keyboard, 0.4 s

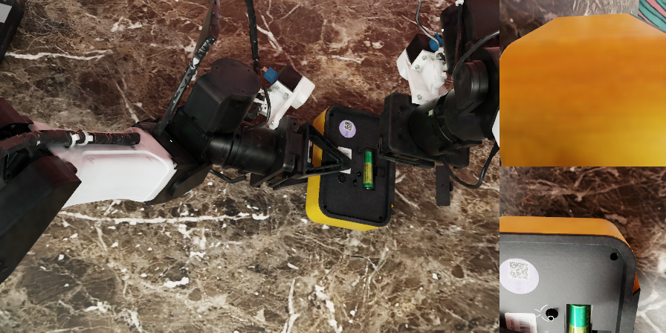R 164 674 238, -34 94 8, 93 35 -9, 0. L 103 708 226, 92 38 -9, 37 -93 -4, 40. Camera 754, 0 95 31, 100 0 0

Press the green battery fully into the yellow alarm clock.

L> x15
